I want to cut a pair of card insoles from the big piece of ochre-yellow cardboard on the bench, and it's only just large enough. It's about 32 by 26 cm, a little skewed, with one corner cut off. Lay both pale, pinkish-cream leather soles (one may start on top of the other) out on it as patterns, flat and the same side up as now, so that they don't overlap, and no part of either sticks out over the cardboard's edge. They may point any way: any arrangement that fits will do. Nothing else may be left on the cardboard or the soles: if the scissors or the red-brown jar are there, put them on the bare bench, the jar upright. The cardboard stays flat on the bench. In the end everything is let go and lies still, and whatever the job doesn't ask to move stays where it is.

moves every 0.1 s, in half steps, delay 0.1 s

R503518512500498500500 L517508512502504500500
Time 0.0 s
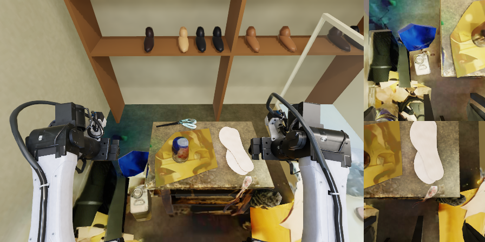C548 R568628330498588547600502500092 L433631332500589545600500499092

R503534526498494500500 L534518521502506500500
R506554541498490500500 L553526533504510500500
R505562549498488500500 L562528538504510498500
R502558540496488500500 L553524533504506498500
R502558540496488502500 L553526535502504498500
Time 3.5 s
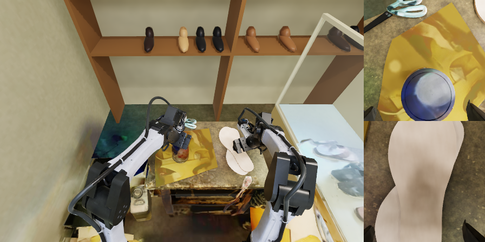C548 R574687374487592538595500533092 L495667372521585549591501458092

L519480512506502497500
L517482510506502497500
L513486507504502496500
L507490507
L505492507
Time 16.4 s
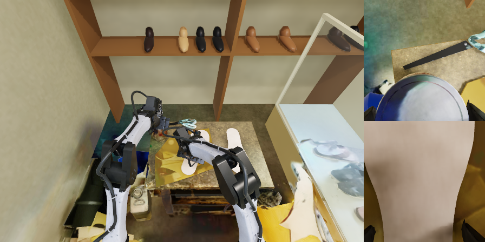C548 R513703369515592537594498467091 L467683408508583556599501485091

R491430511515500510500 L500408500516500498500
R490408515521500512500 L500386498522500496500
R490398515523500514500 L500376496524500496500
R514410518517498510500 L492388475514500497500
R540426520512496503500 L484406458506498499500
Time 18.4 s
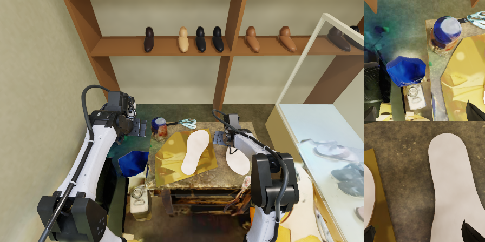C548 R557688383509585552598501480091 L447644367501583555600502494091

R560498528504478496500 L475472425494500497500
R550502527502478496500 L475472425492500497500
R541498532504480498500 L477472425492502497500
R535490534506482499500 L477472427494502497500
R521486530506486501500 L479468432496502498500
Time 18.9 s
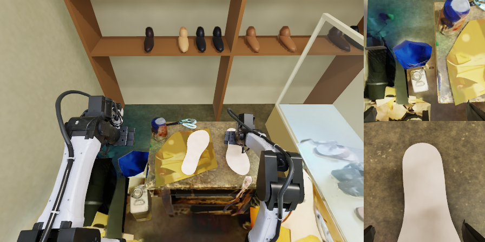C548 R570690385508585553599499487091 L440638350499587550600502498091

R508486525506488501500 L482470438496502498500
R496488520506490501500 L487472450
R494490518506492503500 L492472463500504498500
R496490518504494502500 L498472476
R496492516504494502500 L500470480504504496500
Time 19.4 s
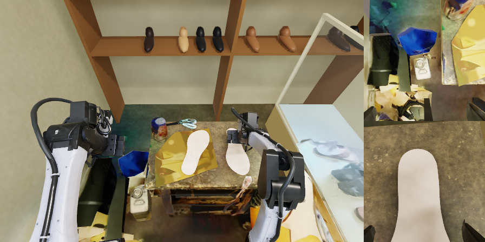C548 R572689387506584554600498491091 L435635338499589545600502500091

R499492512 L500472482
R499496506 L500474482504502496500
R502496504 L502474484
R502498504 L502474484
L501474486502504498500
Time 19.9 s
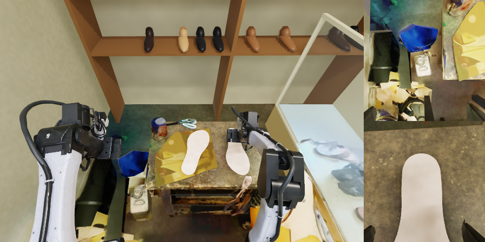C548 R572689389504583555600499493091 L433633334499589545600501500091

L501474486
L503478490
L504482496
L506484497
L508484499
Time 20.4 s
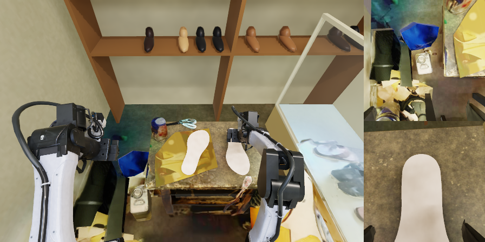C548 R572689389504583556600499493091 L432632332499590544600501500091

L508484499
L508484499
L508484499
L506486499
L504492500
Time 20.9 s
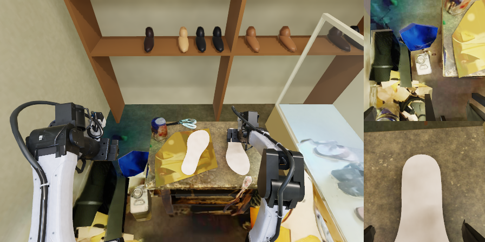C548 R572689389504583556600499493091 L432631332500589545600501499091

L502496500
hold
hold
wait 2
R500518500
R500538502
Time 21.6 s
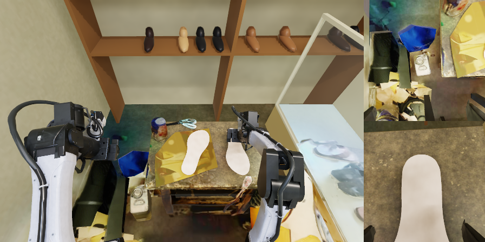C548 R572688389504583556600499493091 L433630332501589546600500498091

R500558496
R498572484492500501500
R498572478488500501500
R496554478490500501500
R498544480492500501500
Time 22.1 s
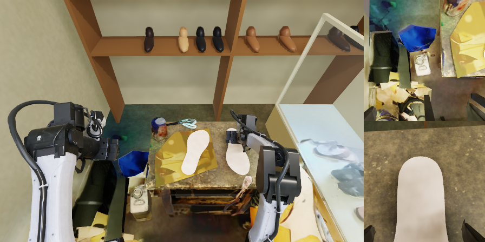C548 R572695392504581558600499493091 L433630332501589546600500498091

R498540480494500501500
R498544480492500501500
R496546478492500501500
R496546478492500501500
R496544478492500501500
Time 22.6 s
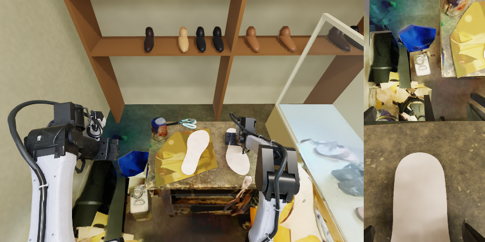C548 R572699392505581559600499493091 L433630332501589546600500498091

R496542478492500501500
R496536478492500501500
R496530478492500501500
R496524480492500501500
R496524480492500501500
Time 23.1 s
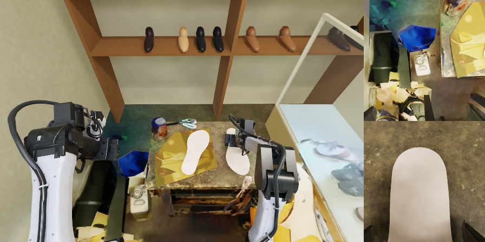C548 R572702392504581558600499493091 L433630332501589546600500498091

R498520482494500501500
R497512488
R499506494
hold
hold
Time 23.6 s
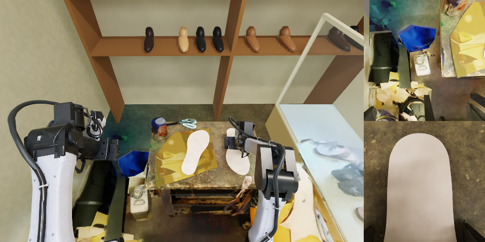C548 R572705389504583556600499493091 L433630332501589546600500498091

R500500500500500500460
R500500500500500500460
R498500500500500500460
R500500500500500500460
R500500500500500500460
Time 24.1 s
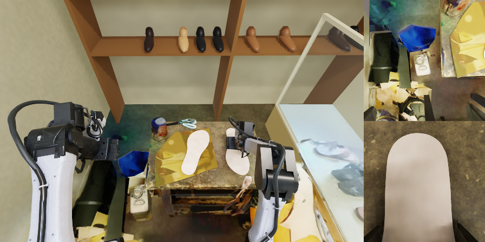C548 R572705389504583556600499493075 L433630332501589546600500498091

R500492500
R500482500
R500470500
R500456502
R500432504
R499412506
R501396514508500499490
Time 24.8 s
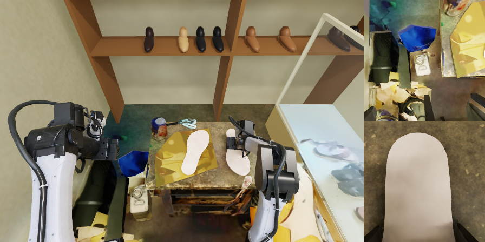C548 R572704387504586551600500493075 L433630332501589546600500498091

R502382524514500499490
R503390532520500498490
R503406532522500498490
R502426524518500498490
R502436522514500499490
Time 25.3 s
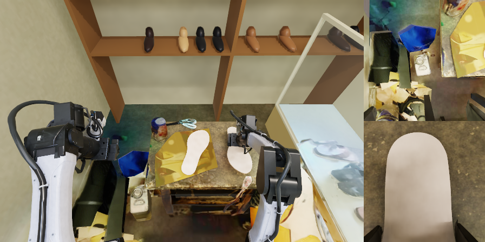C548 R572696386504587550600500493075 L433630332501589546600500498091

R502438522514500499490
R502436522516500498490
R502444520514500499490
R501460514510500499490
R501482508
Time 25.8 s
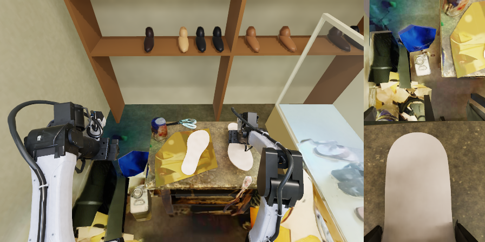C548 R572690389504584554600499493075 L433630332501589546600500498091

hold
R500506498
R498506498
R500506498
R500506498
R498506498
R500506498
R500506498
R500504498
R498504498
R476506496500502500490
R452506493498504500490
R431508487498508500490
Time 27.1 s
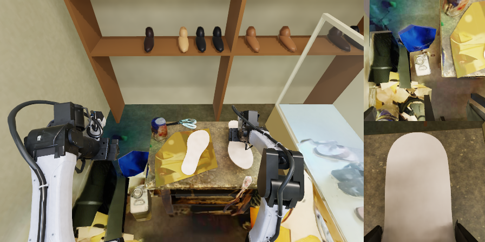C548 R571688390504583556600500493075 L433630332500589546600500499091

R411506485498510500490
R419504484498512498490
R427498485500516496490
R431498483500518496490
R427500483500518496490
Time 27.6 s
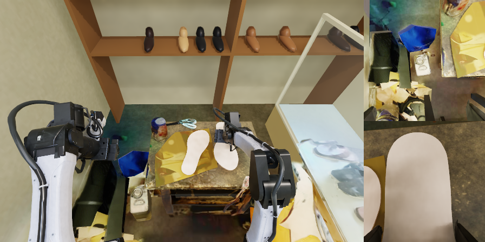C548 R553690388504584555600501491075 L433630332500589546600500499091

R451500485498516496490
R451502483498516496490
R445500486498518496490
R433498489501518494490
R446496499502514496490
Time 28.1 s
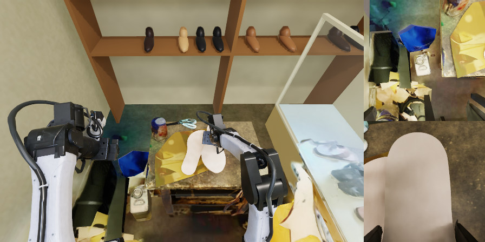C548 R538690385507584553599501485075 L433630332500589546600500499091

R448502501502516496490
R444514496499516494490
R434520495497518492490
R444520496497514494490
R446518497499514494490
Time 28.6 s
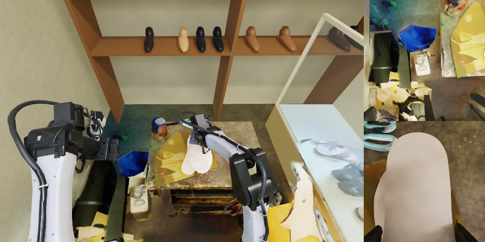C548 R523688384509584553598501481075 L433630332500589546600500499091

R442516498501516494490
R432518497501518492490
R444520496501514494490
R444520496501514494490
R444518496501516492490
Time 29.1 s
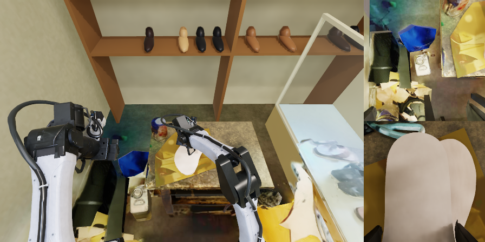C548 R509689382511585552597501476075 L433630332500589546600500499091

R432520499501516492490
R446520497503512492490
R448528497503512494490
R458532498501514492490
R460536502501514492490
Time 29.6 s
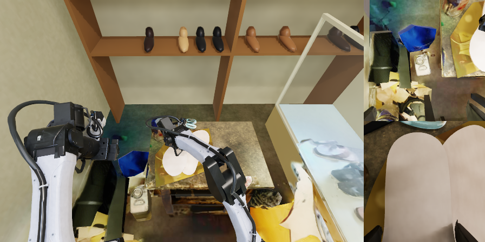C548 R496690381514585551596501471075 L433630332500589546600500499091

R468534499503510492490
R478538498503508492490
R492538499503508490490
R498540502501508490490
R498540502501506490490
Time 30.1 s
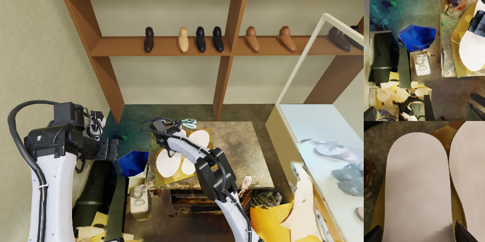C548 R490694380516585550594501467075 L433630332500589546600500499091

R496534502501504490490
R498532500503504490490
R498532500503502490490
R500536500503502490490
R504542496501502490490
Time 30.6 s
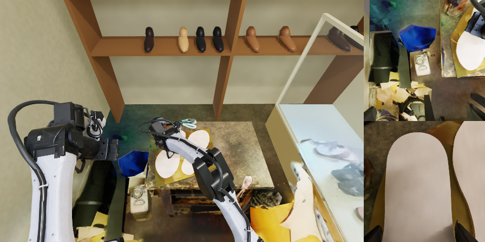C548 R489696381517585550594502465075 L433630332500589546600500499091

R507544495499502488490
R511544489495502485490
R511542489495502485490
R509538491497502488490
R509536491497502488490
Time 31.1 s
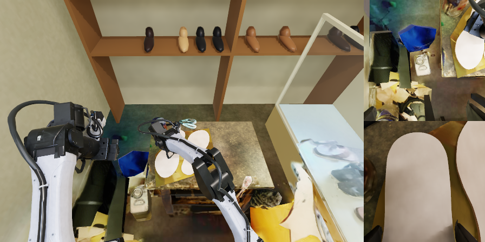C548 R489697382516584551594503465075 L433630332500589546600500499091

R509534491497500488490
R509532491497500488490
R507520493497500492490
R504510496
R504502498
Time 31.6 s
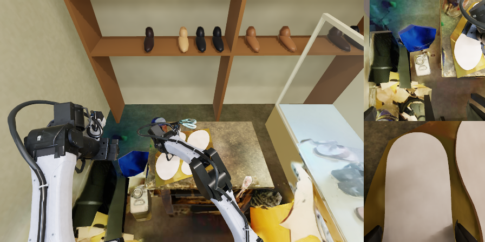C548 R490701381520584550594498465075 L433630332500589546600500499091

hold
hold
hold
R500500500500500500517
R500500500500500500517
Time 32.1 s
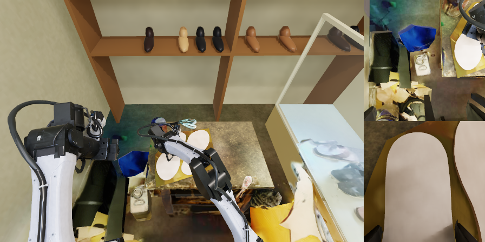C548 R490701381521584550594498465076 L433630332500589546600500499091

R500500500500500500514
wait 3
R498486502502500502500
R498474504504500504500
R495452506507500507500
R493430507511500509500
R491406509517500514500
R489384513520500516500
